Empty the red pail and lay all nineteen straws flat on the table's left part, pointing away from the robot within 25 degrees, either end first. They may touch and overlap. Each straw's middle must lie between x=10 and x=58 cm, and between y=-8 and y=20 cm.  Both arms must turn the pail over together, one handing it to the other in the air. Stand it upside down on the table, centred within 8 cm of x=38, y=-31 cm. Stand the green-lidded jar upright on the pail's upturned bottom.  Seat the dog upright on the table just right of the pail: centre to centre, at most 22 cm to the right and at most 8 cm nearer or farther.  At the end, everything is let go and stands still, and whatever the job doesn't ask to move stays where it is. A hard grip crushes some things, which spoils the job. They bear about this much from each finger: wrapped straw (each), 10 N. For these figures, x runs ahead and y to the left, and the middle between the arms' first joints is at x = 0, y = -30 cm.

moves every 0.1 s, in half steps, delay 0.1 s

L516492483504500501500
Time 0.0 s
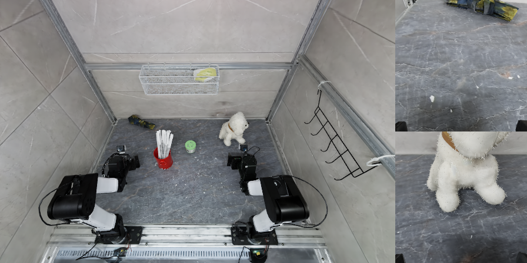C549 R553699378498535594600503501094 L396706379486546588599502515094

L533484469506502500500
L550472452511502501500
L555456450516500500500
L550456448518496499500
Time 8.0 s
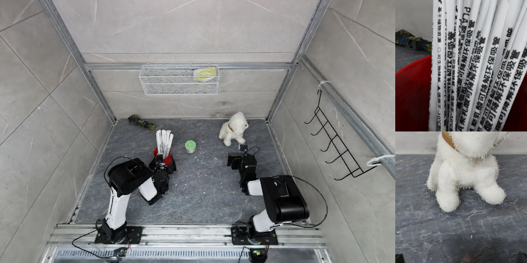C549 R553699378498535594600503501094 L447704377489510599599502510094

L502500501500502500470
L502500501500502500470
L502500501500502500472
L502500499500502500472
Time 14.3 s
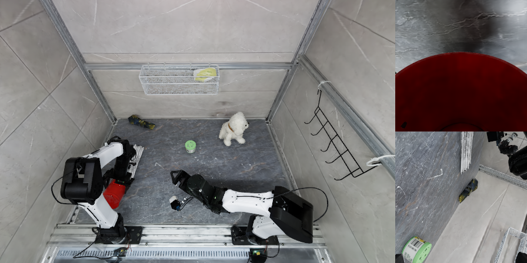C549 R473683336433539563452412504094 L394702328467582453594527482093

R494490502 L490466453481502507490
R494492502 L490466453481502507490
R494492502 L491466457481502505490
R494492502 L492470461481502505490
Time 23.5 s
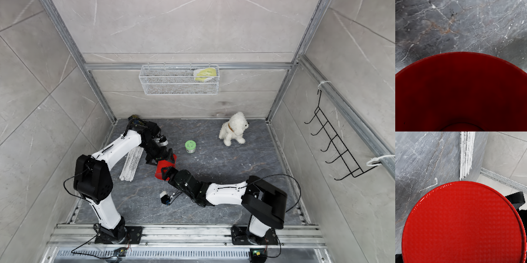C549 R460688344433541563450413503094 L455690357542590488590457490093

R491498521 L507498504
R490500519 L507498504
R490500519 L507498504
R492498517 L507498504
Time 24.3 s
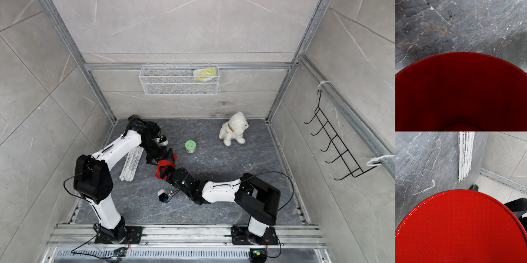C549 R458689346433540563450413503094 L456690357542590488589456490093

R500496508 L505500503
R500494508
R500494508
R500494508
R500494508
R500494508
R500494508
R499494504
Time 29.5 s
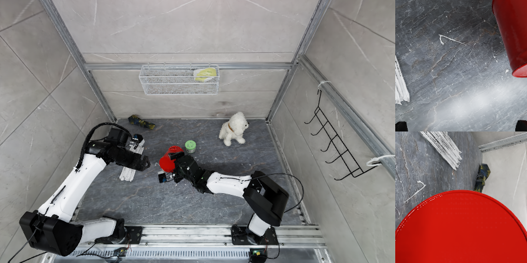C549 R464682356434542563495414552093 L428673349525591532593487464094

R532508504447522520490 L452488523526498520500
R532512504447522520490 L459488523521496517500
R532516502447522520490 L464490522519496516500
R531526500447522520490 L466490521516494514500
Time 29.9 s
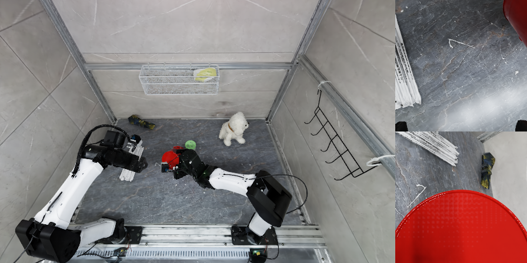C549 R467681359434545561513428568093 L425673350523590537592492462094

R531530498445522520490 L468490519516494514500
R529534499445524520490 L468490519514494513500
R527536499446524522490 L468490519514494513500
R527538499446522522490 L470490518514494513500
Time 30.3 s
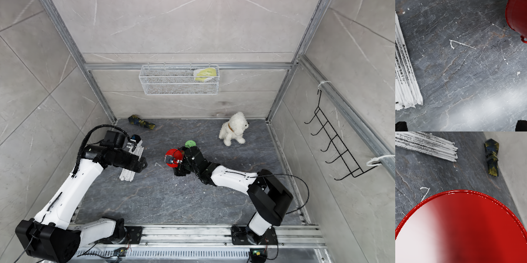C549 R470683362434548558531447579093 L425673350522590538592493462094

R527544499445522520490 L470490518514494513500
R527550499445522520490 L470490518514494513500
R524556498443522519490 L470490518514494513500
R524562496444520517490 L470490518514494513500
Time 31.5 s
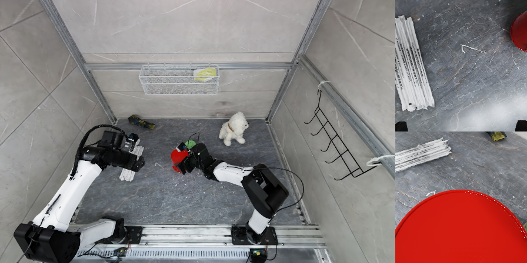C549 R474691366431551551559499581093 L422672352518589543593500463094

R515560486487500491490 L496500501
R517558485487500489490
R517558485487500489490
R515554486487502489490
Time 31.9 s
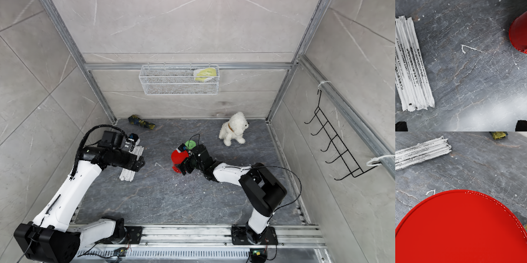C549 R474693367430550551559500581093 L422672352517589543593500463094

R515552486487500489490
R516552483487500489490
R516548483487500489490
R518548483486500487490
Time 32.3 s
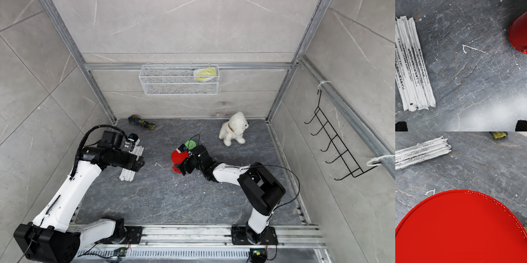C549 R474694367430550551559500581093 L421672352517588544593500463094

R516546483486500487490
R516546483486502487490
R516546483486502487490
R516546483486502487490
R516546483486500487490
R516546483486500487490
R516546483486500487490
R516544483488500487490
R516544483488500487490
R515538486489500488490
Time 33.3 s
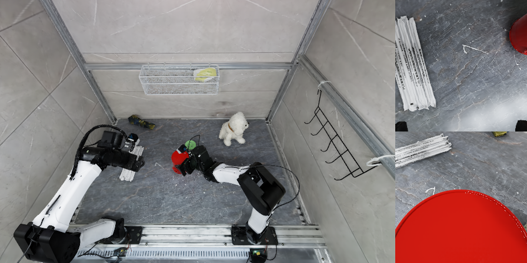C549 R475695366430551550559500581093 L421672352517588544593500464094

R512530489491500490490
R512528491492500492490
R512526491492500492490
R510526491492500492490
R510526491492500492490
R510526491492500492490
R510526491494500491490
R510524491494500491490
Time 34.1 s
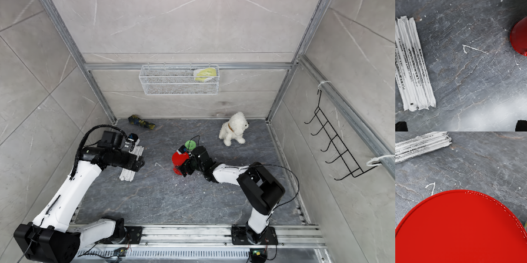C549 R475696366431552550559501581093 L421672352517588544593500464094

R511522493494500493490
R509520494494500493490
R509518494494500493490
R509518494494500493490
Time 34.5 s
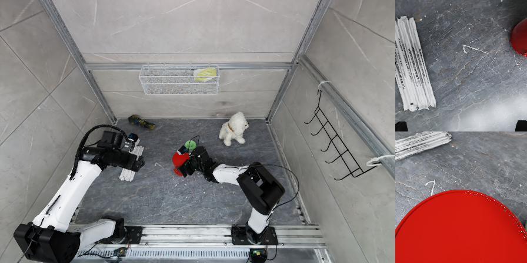C549 R475697365431553549559501581093 L421672352517588544593500464094

R509516494497500495490
R507514494497500495490
R507514494
R507514496
R507514496
R507520496
R507526496
R507528496
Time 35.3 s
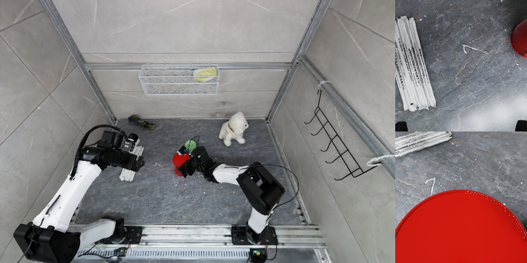C549 R476698365432554549559501581093 L421672352517588544593500464094

R507528496497500495490
R509528494497500495514
R511526493494500493500
R510524491494500493500
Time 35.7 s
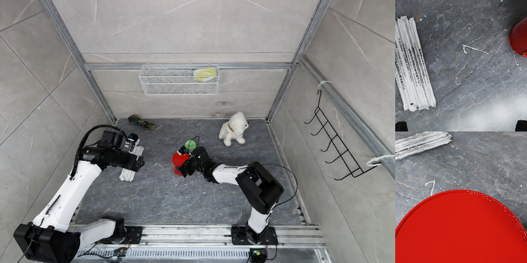C549 R475698366431552550559501581094 L421672352517588544593500464094

R511520493494500493500
R512516491494500491500
R512512491494500493500
R521500484494500493500
R529490478494500491500
R543476468494500493500
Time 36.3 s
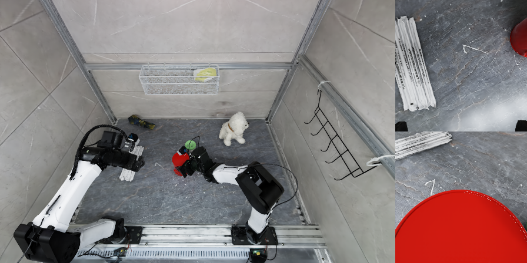C549 R476698365431553549559501581094 L421672352517588544593500464094

R552462462497500495500
R566462468497498495500
R578468474496494493500
R587492492495490487500
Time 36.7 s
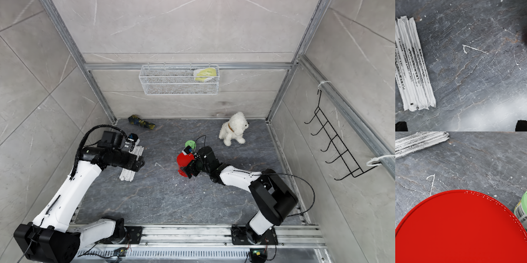C549 R484692362432554550561502580094 L421672352517588544593500464094

R587512500492484484500
R565522497492482484500
R539522517490478486500
R516514539493476487500
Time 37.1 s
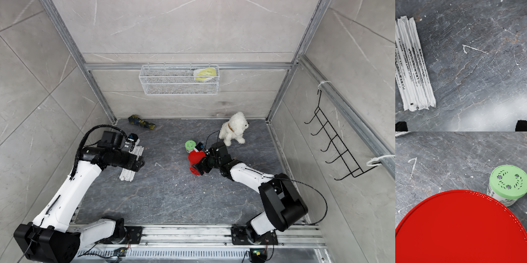C549 R498693365436560548560501580094 L421672352517588544593500464094

R506510548495478489500
R503516551495480489500
R495520551493478489500
R491522560491480488500
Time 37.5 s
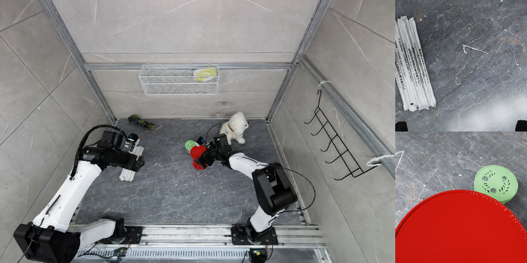C549 R500695376436564542555500583094 L421672352517588544593500464094

R496516538494484491500
R496514526492484492500
R498520517489486490500
R498524525489488490500
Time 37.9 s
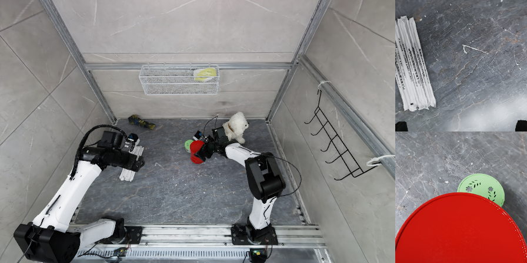C549 R499696386435566539551499586094 L421672352517588544593500464094

R502526516489490490500
R506528507487490491500
R507530502487492491500
R506530500485492491500
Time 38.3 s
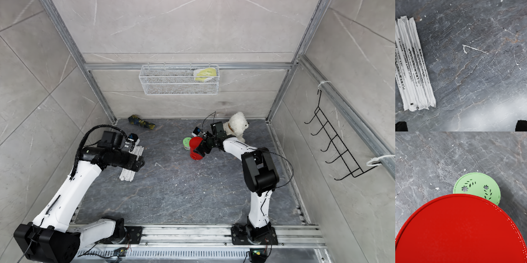C549 R498696392435566537548498588094 L421672352517588544593500464094

R507532496485494491500
R509532494485494491500
R509532494485496491500
R508526498487496491500
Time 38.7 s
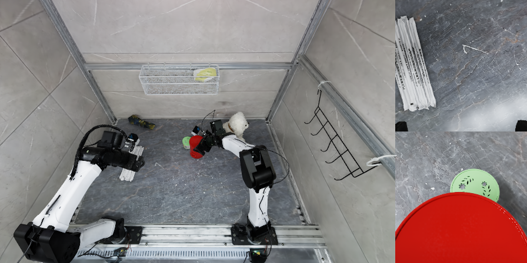C549 R497698395435568535546499589094 L421672352517588544593500464094

R506518498490496492500
R507518494492496494500
R509518487492496494500
R509518487492496494500
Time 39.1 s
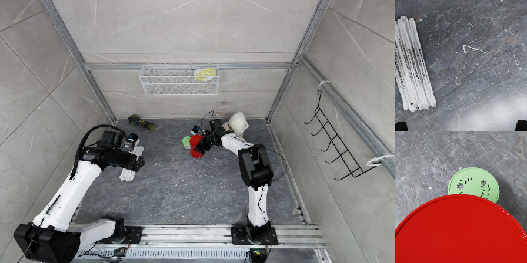C549 R497699396436569534545499589094 L421672352517588544593500464094

R509518487490498494500
R509518487490498494500
R509518485490498494500
R507518486490498494500
R507518488490498494500
R507518486490498494500
R507518486490498494500
R507518486490498494500
R507518488490498494500
R509516487490498494500
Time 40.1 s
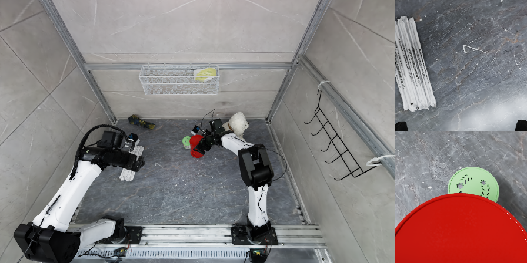C549 R497699396436569533545499589094 L421672352517588544593500464094

R507516488493498496500
R505514488493498496500
R505512488493498496500
R506512490493498496500
R506512490495498497500
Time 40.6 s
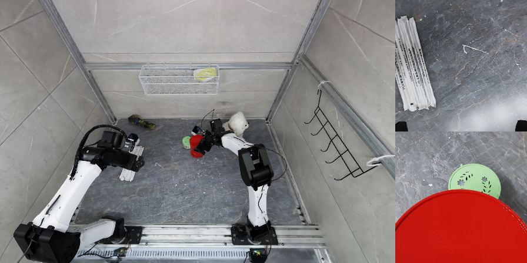C549 R498699396436570532545500589094 L421672352517588544593500464094

R504512491495498497500
R504512491495498497500
R504512491495498497500
R504512491495498497500
R504512491495498497500
R504512491495498497500
R504510491495498497500
R504510491495498497500
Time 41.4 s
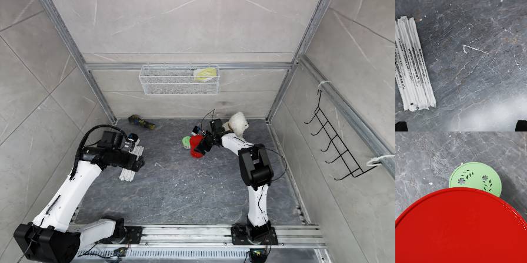C549 R498700396437571532545500589094 L421672352517588544593500464094

R502506493
R501504496
hold
hold
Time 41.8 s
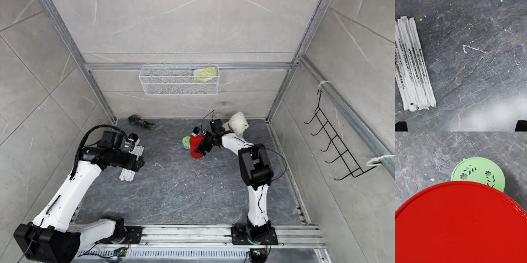C549 R498701395437572531544500590094 L421672352517588544593500464094

hold
hold
R497496503501502502471
R496490507503502503471
R496490507503502503473
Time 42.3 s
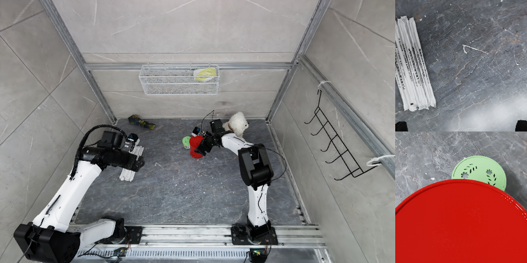C549 R499701395437572530544501590093 L421672352517588544593500464094

R496490507505502503473
R493486506505502503473
R493482504
R491472496
R487462489
R472456472505506503490
R462450456505510503490
R445450438505512503490
R432452437507514504490
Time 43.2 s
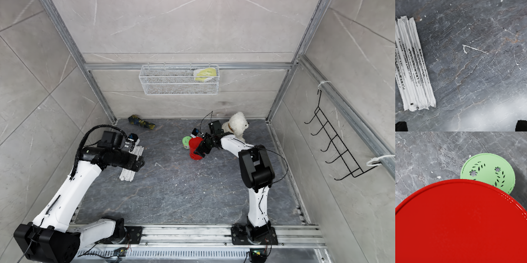C549 R496701390439573530546502589093 L421672352517588544593500464094

R443454457510516506490
R447456464512520507490
R450454467513522509490
R453456469513522509490
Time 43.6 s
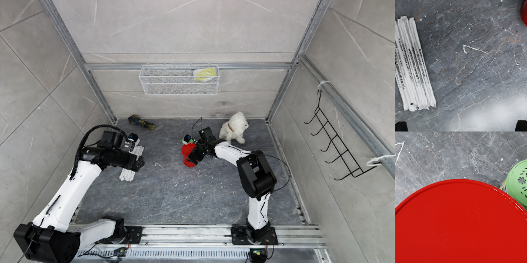C549 R487700379442575531549502587093 L421672352517588544593500464094

R453458471513518509490
R460460480513518509490
R467462486513516511490
R476462494513514511490
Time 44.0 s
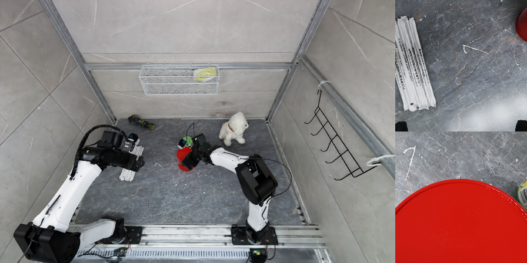C549 R481700373444575535554501584093 L421672352517588544593500464094

R481468497511512510490
R483472498511510510490
R485474498510508508490
R486480495508506508490
